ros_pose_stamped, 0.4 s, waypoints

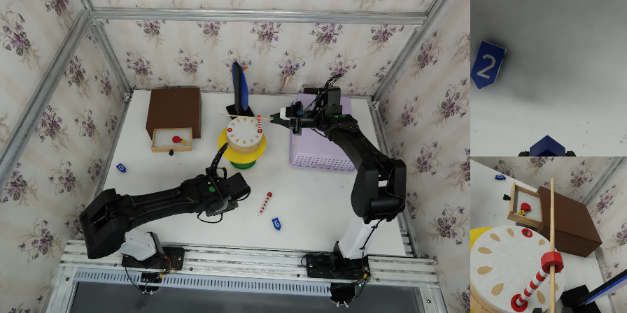R 424 -79 238, 18 95 -27, 88 -3 47, 11. L 176 79 87, 30 -7 -95, 31 -93 17, 21. Camera -140 16 950, 50 3 -86, 5 -100 -1
right_pose: {position: {x: 0.4244, y: -0.0792, z: 0.2377}, orientation: {x: -0.466, y: -0.646, z: -0.547, w: 0.258}}
right_gripper: {position: 0.0111}
left_pose: {position: {x: 0.1757, y: 0.0793, z: 0.0869}, orientation: {x: 0.972, y: 0.171, z: 0.146, w: 0.062}}
left_gripper: {position: 0.0212}

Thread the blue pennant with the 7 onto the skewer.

right_pose: {position: {x: 0.4238, y: -0.0806, z: 0.2354}, orientation: {x: -0.457, y: -0.625, z: -0.572, w: 0.272}}
right_gripper: {position: 0.0000}
left_pose: {position: {x: 0.2550, y: 0.0721, z: 0.1687}, orientation: {x: 0.909, y: -0.079, z: 0.370, w: 0.175}}
left_gripper: {position: 0.0144}
